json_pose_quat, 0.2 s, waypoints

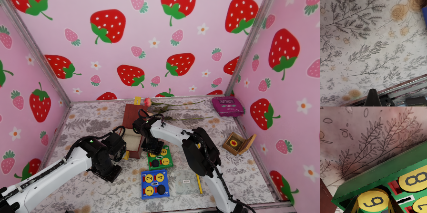R 310 -11 34, -1 0 -100, -40 -92 0, 39. L 173 174 113, -2 1 -100, -51 -86 0, 0. Camera -75 -23 810, 68 -5 -73, -7 -100 0
{"right": {"position": [0.310, -0.011, 0.034], "rotation": [0.001, 0.979, -0.205, -0.004], "gripper": 0.039}, "left": {"position": [0.173, 0.174, 0.113], "rotation": [0.004, -0.965, 0.262, 0.009], "gripper": 0.000}}

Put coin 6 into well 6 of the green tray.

{"right": {"position": [0.311, -0.013, 0.036], "rotation": [0.001, 0.979, -0.206, 0.000], "gripper": 0.000}, "left": {"position": [0.173, 0.174, 0.114]}}
